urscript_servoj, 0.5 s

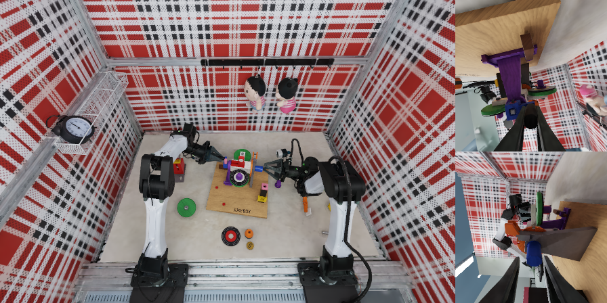R joints 2 126 50 81 -75 90, 402 -122 132, 21 98 2, 8 0 -100, 38. L joints -8 133 110 -54 60 -87, 461 91 130, -1 -87 -49, 95 -16 26, 17. Camera -126 56 880, 64 0 -77, -1 -100 0
servoj([0.0428, 2.2016, 0.8759, 1.4103, -1.3164, 1.5695]) # right
rq_move(151) # right
servoj([-0.1389, 2.3228, 1.9244, -0.9411, 1.0409, -1.5250]) # left
rq_move(208) # left

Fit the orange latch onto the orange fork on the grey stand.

servoj([-0.0764, 1.8299, 0.9251, 0.3767, -1.3004, 0.8587]) # right
servoj([-0.1274, 2.2532, 1.9033, -1.0058, 1.0434, -1.5053]) # left
rq_move(255) # left
